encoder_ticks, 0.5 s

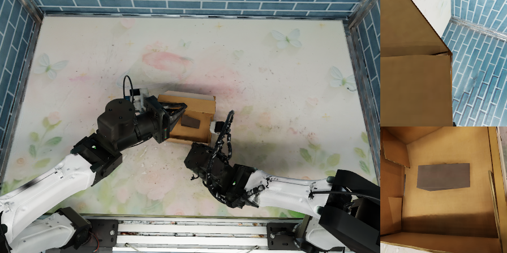R joints 63 92 37 10 26 69, 241 -5 51, 68 35 -65, -9 -83 -55, 0. L joints -36 73 37 19 17 -100, 295 32 200, 56 -77 -30, 42 -5 91, 2. Camera 0 9 839, 36 0 -93, 2 -100 0
2760,3100,2473,2160,2346,2833,0,1634,2883,2465,2265,2240,907,2

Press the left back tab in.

2761,3091,2469,2148,2347,2831,0,1634,2883,2465,2265,2240,907,0
